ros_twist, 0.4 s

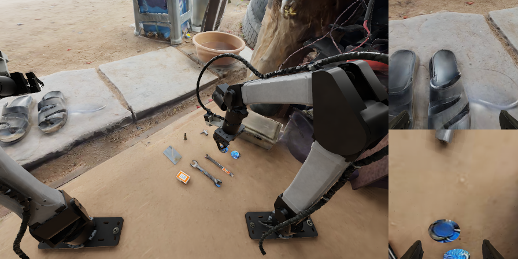R 280 -157 30, 3 -1 -100, 68 -74 3, 60. L 423 565 173, 78 20 -59, 30 -95 8, 93. Camera -93 8 541, 65 -7 -75, -4 -100 5

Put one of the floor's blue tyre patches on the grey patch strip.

right_twist: {linear: {x: -0.001, y: -0.002, z: -0.001}, angular: {x: 0.00, y: 0.00, z: 0.00}}
right_gripper: {position: 0.060}
left_twist: {linear: {x: 0.000, y: 0.000, z: 0.000}, angular: {x: 0.00, y: 0.00, z: 0.00}}
left_gripper: {position: 0.093}
